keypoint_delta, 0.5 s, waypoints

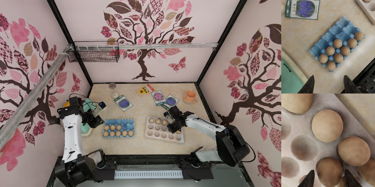R 230 835 348, -9 99 14, 82 0 57, 49. L -266 667 338, 33 88 34, 72 0 -70, 50. Camera 888, -1 77 64, 100 1 0

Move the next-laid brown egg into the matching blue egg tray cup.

R500500502504500503496500497 L501499500497501502503501496
